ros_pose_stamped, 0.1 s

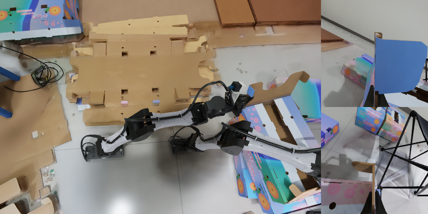R -207 -699 372, -8 -84 -53, -91 -16 39, 3. L 130 -456 323, 24 -96 12, -89 -17 42, 3. Camera -151 -29 1017, 36 -6 -93, -8 -100 3
right_pose: {position: {x: -0.2067, y: -0.6988, z: 0.3716}, orientation: {x: 0.726, y: -0.489, z: 0.230, w: 0.425}}
right_gripper: {position: 0.0028}
left_pose: {position: {x: 0.1304, y: -0.4559, z: 0.3230}, orientation: {x: 0.599, y: -0.286, z: 0.475, w: 0.578}}
left_gripper: {position: 0.0031}

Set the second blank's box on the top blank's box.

right_pose: {position: {x: -0.2071, y: -0.6958, z: 0.3758}, orientation: {x: 0.724, y: -0.489, z: 0.223, w: 0.432}}
right_gripper: {position: 0.0000}
left_pose: {position: {x: 0.1304, y: -0.4559, z: 0.3233}, orientation: {x: 0.599, y: -0.286, z: 0.475, w: 0.578}}
left_gripper: {position: 0.0000}
